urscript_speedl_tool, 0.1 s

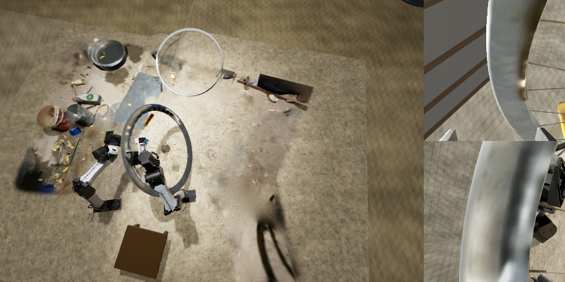R -465 871 158, -93 17 34, 27 93 26, 28. L -553 921 286, 69 -65 32, 70 71 -7, 67. Camera 1414, 0 97 25, 100 0 0

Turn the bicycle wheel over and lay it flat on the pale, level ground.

speedl(in_tool([-0.002, 0.019, -0.010, 0.00, 0.00, 0.00]), a=5) # right
rq_move(255) # right
speedl(in_tool([0.103, 0.029, 0.048, 0.00, 0.30, 0.11]), a=5) # left
rq_move(76) # left
